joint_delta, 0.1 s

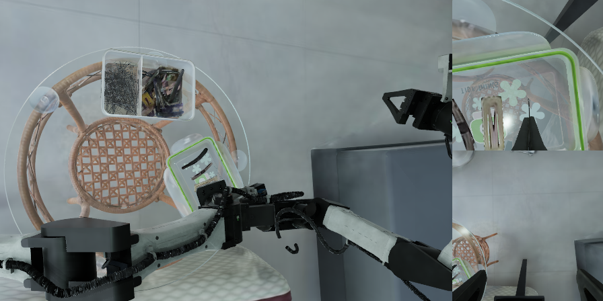R joints -13 77 99 -84 -6 -11, 274 -445 413, 47 0 -88, 0 -100 0, 94. L joints -86 139 114 -45 -3 -14, 54 -146 122, 9 -33 -94, -94 -33 3, 1. Camera 142 202 898, 3 -44 -90, 1 -90 44

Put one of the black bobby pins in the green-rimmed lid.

R500500500500500500501 L496508508502479498499
